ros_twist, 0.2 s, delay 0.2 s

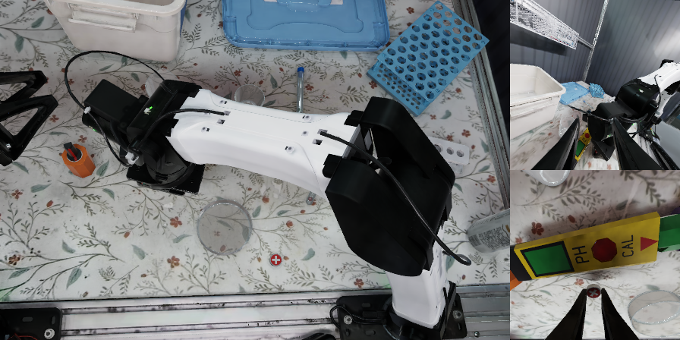R 225 57 34, 9 5 -99, -22 -97 -7, 20. L 249 182 258, 49 -87 9, -84 -44 32, 43. Camera -1 3 694, 34 -12 -93, -4 -99 11

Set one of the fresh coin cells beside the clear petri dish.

right_twist: {linear: {x: 0.001, y: 0.004, z: -0.008}, angular: {x: 0.02, y: 0.01, z: 0.00}}
right_gripper: {position: 0.000}
left_twist: {linear: {x: 0.000, y: 0.000, z: 0.000}, angular: {x: 0.00, y: 0.00, z: 0.00}}
left_gripper: {position: 0.043}
